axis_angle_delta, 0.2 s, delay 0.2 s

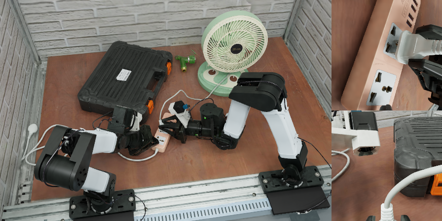R 245 81 67, 40 90 -19, 91 -41 -3, 21. L 188 117 50, 27 -70 -66, -1 -69 73, 0. Camera -449 174 993, 63 -9 -77, -14 -99 0

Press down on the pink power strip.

right position: 0.6 0.0 1.7; rotation: 0.61 -0.79 -0.09 4.3; gripper: 0.0
left position: 0.8 -0.6 0.8; rotation: -0.26 -0.94 -0.23 4.3
